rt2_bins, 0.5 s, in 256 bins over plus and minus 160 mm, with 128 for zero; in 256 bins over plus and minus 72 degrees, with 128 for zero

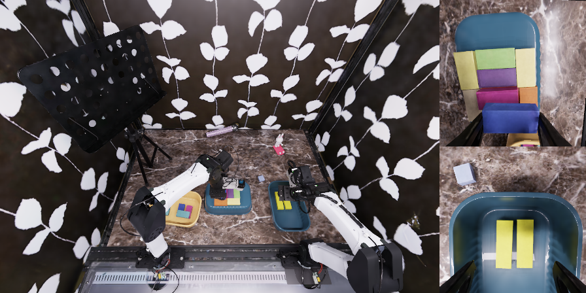R 248 -270 95, 36 2 -93, 0 -100 -3, 85. L 244 45 131, 1 -26 -97, -100 8 -3, 61. Camera -101 71 899, 62 -2 -78, -1 -100 2

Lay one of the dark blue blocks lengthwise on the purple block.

0 128 128 128 128 128 128 26 132 110 121 130 129 128 118
